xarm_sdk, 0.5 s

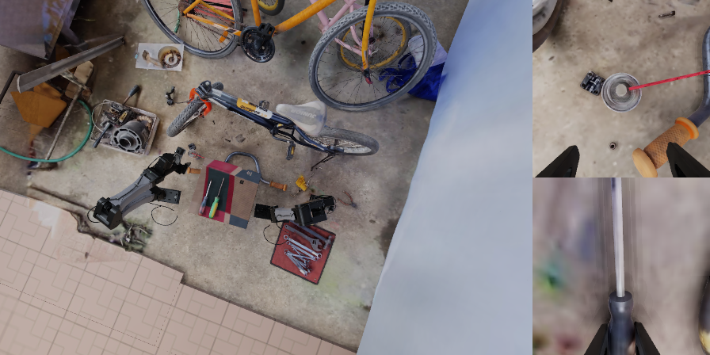R 95 -586 17, -1 -16 -99, -100 7 0, 23. L 220 233 156, 51 -22 -83, -39 -92 0, 78. Camera 99 -269 1445, 8 1 -100, 17 -99 1
right.set_servo_cartesian([95.0, -585.6, 16.8, 180.0, -9.4, -94.0])
right.set_gripper_position(215)
left.set_servo_cartesian([220.1, 232.6, 156.1, 179.9, -33.9, -22.9])
left.set_gripper_position(721)

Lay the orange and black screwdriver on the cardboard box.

right.set_servo_cartesian([95.7, -584.1, 53.5, 179.7, -9.2, -93.4])
right.set_gripper_position(0)
left.set_servo_cartesian([240.3, 223.3, 131.6, 179.7, -33.7, -23.1])
left.set_gripper_position(731)
